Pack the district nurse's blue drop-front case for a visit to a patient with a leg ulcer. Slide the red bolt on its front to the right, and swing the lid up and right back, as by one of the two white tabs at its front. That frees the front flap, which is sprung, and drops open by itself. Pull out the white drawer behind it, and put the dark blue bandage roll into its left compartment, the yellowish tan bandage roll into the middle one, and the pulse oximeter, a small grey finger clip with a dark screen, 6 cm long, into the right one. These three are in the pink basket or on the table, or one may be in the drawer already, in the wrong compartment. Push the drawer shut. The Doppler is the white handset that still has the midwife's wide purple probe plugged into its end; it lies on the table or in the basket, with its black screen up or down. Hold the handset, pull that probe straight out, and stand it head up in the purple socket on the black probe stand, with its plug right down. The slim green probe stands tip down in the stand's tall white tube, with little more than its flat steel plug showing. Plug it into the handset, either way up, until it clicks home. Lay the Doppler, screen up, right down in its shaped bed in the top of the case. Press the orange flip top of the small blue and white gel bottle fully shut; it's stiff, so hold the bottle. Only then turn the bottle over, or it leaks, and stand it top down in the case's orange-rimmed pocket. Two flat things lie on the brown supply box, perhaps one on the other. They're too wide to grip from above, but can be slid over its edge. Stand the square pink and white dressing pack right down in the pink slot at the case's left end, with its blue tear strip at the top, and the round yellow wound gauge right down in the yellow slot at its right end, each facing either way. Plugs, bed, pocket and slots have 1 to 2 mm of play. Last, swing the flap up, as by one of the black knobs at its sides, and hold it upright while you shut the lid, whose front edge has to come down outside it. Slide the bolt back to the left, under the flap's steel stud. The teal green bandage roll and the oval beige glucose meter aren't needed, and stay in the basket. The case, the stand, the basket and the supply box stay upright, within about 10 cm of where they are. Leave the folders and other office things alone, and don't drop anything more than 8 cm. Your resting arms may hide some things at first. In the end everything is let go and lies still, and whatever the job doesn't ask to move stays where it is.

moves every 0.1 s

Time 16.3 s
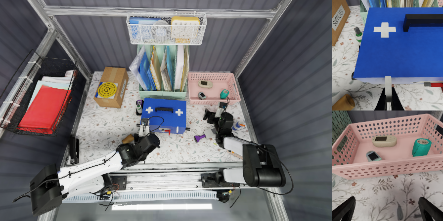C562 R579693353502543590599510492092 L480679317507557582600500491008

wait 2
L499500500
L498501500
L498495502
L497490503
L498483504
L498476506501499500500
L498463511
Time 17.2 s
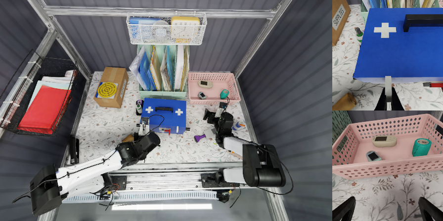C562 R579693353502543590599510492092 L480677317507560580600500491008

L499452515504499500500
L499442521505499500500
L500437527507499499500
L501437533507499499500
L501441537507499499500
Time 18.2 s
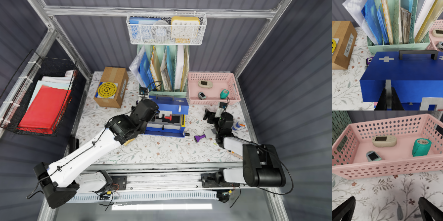C562 R579693353502543590599510492092 L481645337506559580600501492008

L503469553506500498500
L502479541506500499500
L502483542505500499500
L502485545505500499500
L502487542505500499500
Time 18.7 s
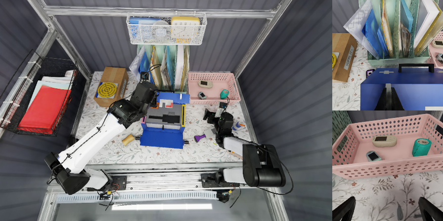C562 R579693353502543590599510492092 L482638351506557582600501492008

L502491544504500499500
L501493546504500499500
L501495542504500499500
L501498542503500499500
L500501539503500499500
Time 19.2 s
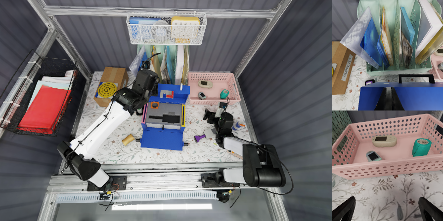C562 R579693353502543590599510492092 L483636364506556583600501492008

L500502541503500499500
L499502531503500499500
L499504527
L499504525
L499505527
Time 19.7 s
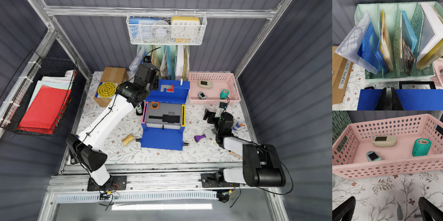C562 R579693353502543590599510492092 L484637372506556583600501492008

L498505526
L498505523
L498505521
L498505521
L498505522
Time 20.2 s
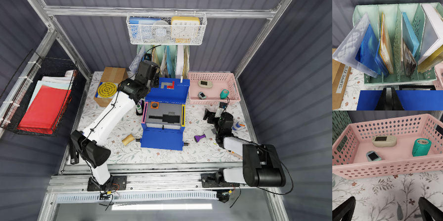C562 R579693353502543590599510492092 L484638376506555583600501492008

L498505520
L497504517
L497503514
L497503513
L497503512
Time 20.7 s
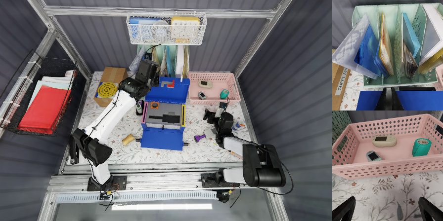C562 R579693353502543590599510492092 L485639378506555583600501492008

L497503512
L497502511
L497501508
L497500504
L497500501
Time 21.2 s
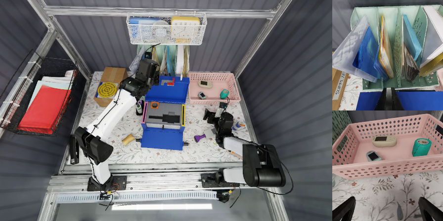C562 R579693353502543590599510492092 L485639381507554584600500492008

L497499500
L497499500
L498499500
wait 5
R500489493500500500460 L499499499500500500526
R501477485500500500460 L499499499500500500526
R498464481500500500462 L502500498500501500516
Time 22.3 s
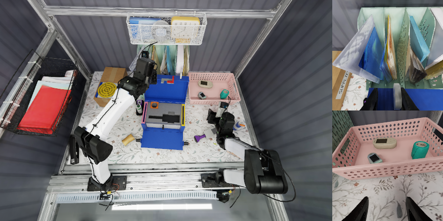C562 R578687351502541591599510493049 L481640382504554584600500495033

R496462480498500500483 L510500494500504500500
R495472481494500500490 L510500494500504500500
R484482481491500500500 L508496491500503500500
R473488479489500500500 L506489487
R468492477488501500500 L505484485
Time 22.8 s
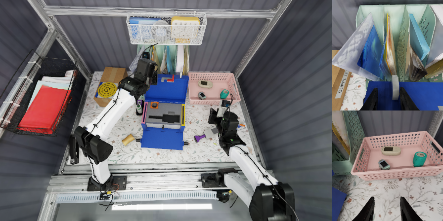C562 R571674344499542591599510496036 L482641381504555584600500495034

R468496478488503499500 L503479479
R470498479489505499500 L501475475
R469501479489506499500 L501473473
R484501484492507499500 L501480478
R484498485493507499500 L500484474499502500500
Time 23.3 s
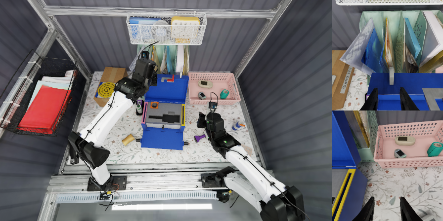C562 R556673337498552585600509497036 L482634375505553584600500494034

R481498485493507498500 L499486470498503501500
R469496483493505498500 L498485463497504501500
R479497487495505498500 L499486469498504500500
R483499487494507498500 L495499470496506501500
R481499485494507498500 L490514470493508503500
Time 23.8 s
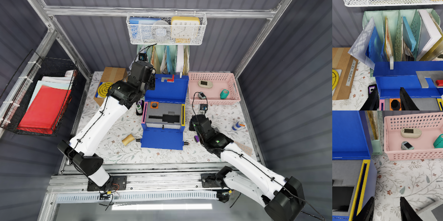C562 R544672332499559581600507496036 L480631365506556583600501492034

R470497483494506498500 L489527466489511505500
R479497487495505499500 L495517474492511503500
R482498487495507498500 L493516475492512503500
R480499486495506497500 L491519473492513503500
R470498483495505497500 L488526468490515504500
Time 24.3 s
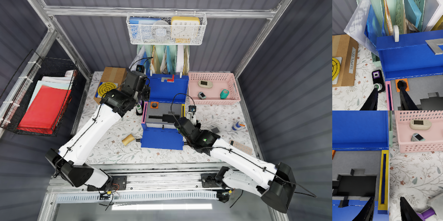C562 R529672326499565576600506496036 L475641355509566575598506483034

R479499487496505497500 L493518474492513502500
R482501487496506497500 L495516475493514502500
R480502487496505496500 L494520473492515503500
R470502484496504496500 L490528467490516504500
R479501488497503496500 L494519474492513502500
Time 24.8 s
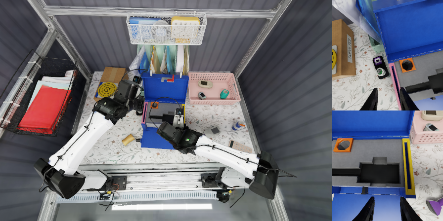C562 R515673321500570572600505496036 L468651346514574566595508471034

R481506490498504496500 L494519474492514502500
R481510491498504495500 L494521472491515502500
R471513490498503494500 L490528467489516504500
R479510492499502495500 L494521472491513502500
R485516496502502495500 L495521472491514502500
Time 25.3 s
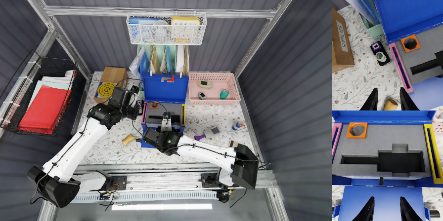C562 R503678317501573569600502496036 L463659338516581557592509461034

R490523499504502494500 L493523470490515502500
R484532501505501494500 L489529465489516503500
R488526501505500495500 L493521472491514502500
R495513501504501497500 L494521471491515502500
R502501502504501498500 L494522470490515502500
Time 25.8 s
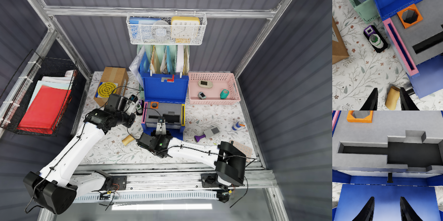C562 R498687316503572570600499496036 L458669329518587545586509449034

R505499502504501497500 L490530464488516503500
R506500501503501496500 L494522470490513502500
R507500500503501496500 L494521470490514501500
R507501499502501496500 L493523470490515501500
R506502499501501496500 L490527466488515501500
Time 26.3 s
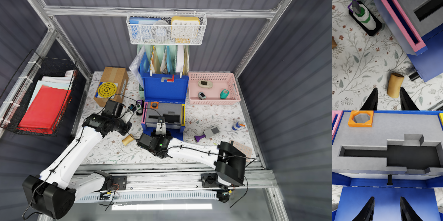C562 R498686317504570572600499495036 L452679320517593533579508439034

R505502499 L494521471490513501500
R503502499 L497517474491513500500
R501502499 L499514476492512499500
R500502499 L498514476492511499500
L499512478493510499500
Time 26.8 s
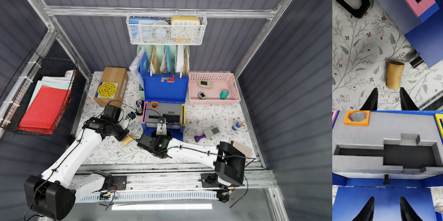C562 R499687317507569572600496495036 L448686313515596523572505431034

L500510480494509498500
L501508482494508498500
L502507483494507497500
L503506484494506497500
L502507483494506497500
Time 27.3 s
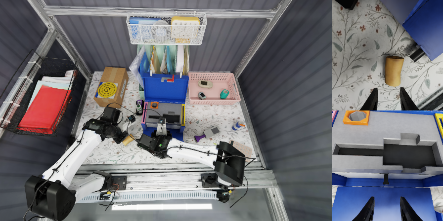C562 R500687316507569572600496495036 L446689311514597520569504427034

L502507483494506497500
L503505484494505497500
L505502487495505497500
L506501488496504496500
L506501489496504496500
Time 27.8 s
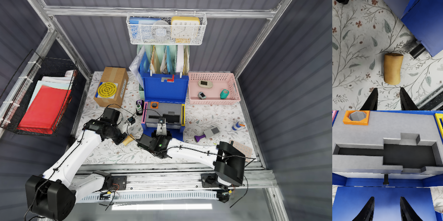C562 R500687316507569572600496495036 L445691309514597518567504426034

L506501489496503496500
L506500489496503496500
L505500490497503497500
L503500493498502498500
L502500495
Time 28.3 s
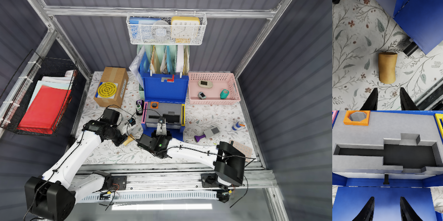C562 R499687317507569572600496495036 L446691307517597514565500424034

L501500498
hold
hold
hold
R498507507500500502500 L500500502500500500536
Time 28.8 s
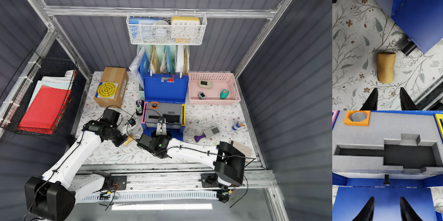C562 R499687317507569572600496495036 L446691306518597514565499424034

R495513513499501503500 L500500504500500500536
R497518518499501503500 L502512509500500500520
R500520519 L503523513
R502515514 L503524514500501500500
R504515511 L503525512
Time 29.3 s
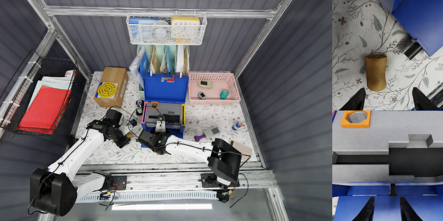C562 R497691322505569572600501493036 L447696307517598511565497424070

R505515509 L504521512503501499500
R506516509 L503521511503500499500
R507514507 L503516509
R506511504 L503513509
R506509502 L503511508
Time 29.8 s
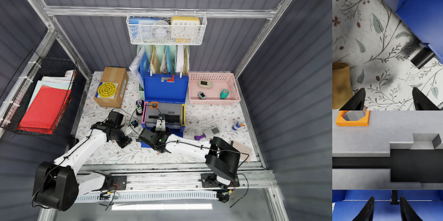C562 R497693324504569572600501493036 L447702308517598512564498423070

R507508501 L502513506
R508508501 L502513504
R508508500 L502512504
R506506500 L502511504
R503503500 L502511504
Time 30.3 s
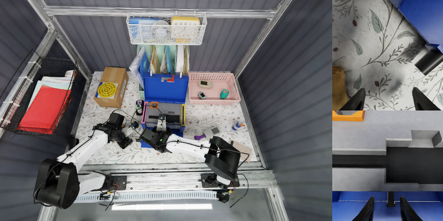C562 R498695324505570571600499494036 L447706309517598513564499423070

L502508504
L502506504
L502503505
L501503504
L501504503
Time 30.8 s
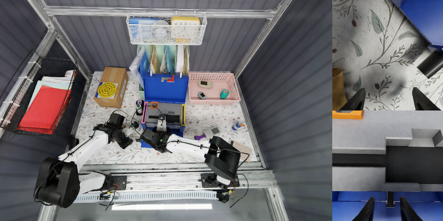C562 R499696324505570571600499494036 L447707309518598514564499423070

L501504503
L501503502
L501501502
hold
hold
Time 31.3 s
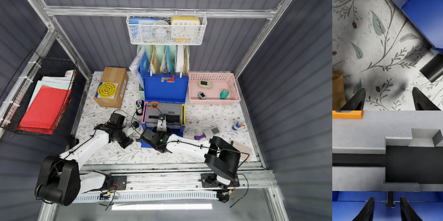C562 R499696324505570571600499494036 L447708310518597514564499423070

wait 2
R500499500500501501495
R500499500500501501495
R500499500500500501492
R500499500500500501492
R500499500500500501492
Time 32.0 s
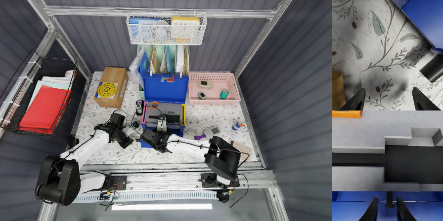C562 R499696324505570571600499494024 L447708310518597514564499423070

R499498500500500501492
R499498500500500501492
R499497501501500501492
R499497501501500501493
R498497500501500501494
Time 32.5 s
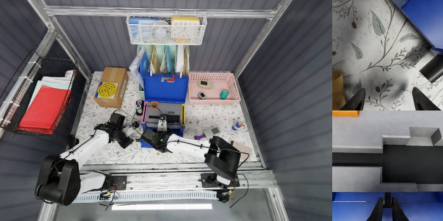C562 R500696324506570571600498494012 L448708310518597514564499424070

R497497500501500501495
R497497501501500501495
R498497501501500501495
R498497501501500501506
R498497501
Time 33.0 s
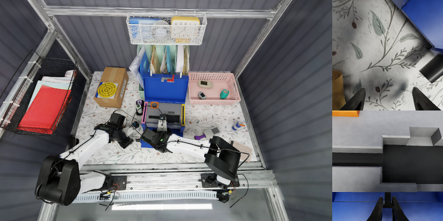C562 R500696324506571571600498494012 L448708310518597514564499424070

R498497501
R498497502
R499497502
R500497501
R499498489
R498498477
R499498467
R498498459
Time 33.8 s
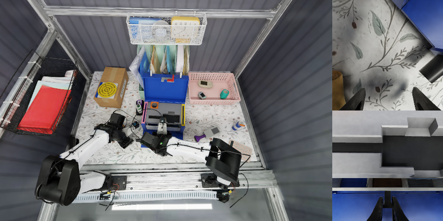C562 R499696319505571571600500493012 L448708310518597514564499424070

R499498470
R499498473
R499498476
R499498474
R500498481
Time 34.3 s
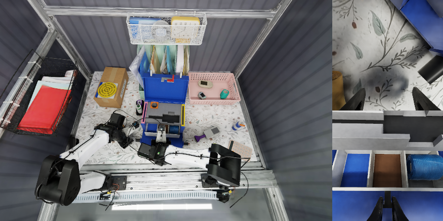C562 R498696309505571571600500493012 L448708310518597514564499424070

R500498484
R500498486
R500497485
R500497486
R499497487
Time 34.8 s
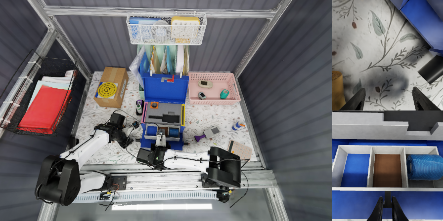C562 R498696304505570571600500493012 L448708310518597514564499424070

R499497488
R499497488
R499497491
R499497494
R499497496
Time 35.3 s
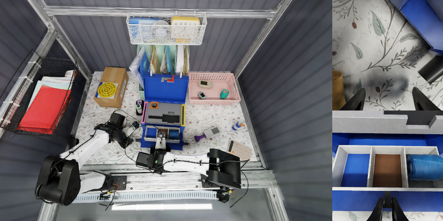C562 R498696302504570571600500494012 L448708310518597514564499424070

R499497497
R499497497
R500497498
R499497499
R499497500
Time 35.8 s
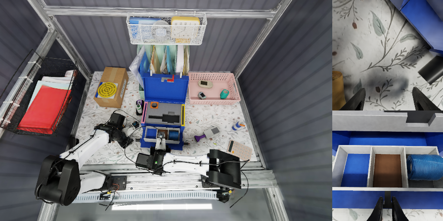C562 R497696300504571571600500493012 L448708310518597514564499424070

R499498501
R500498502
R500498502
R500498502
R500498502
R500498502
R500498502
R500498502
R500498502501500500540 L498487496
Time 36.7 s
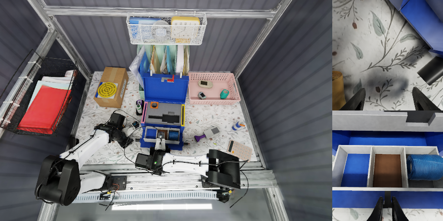C562 R497696300505571570600500493012 L448708310518597514564499424070

R500498502501500500540 L497475492
R504503499499500499534 L496462493
R510511495496500497511 L495455494
R511501490495500497506 L482464497
R512490486494499497500 L469475498497498501500
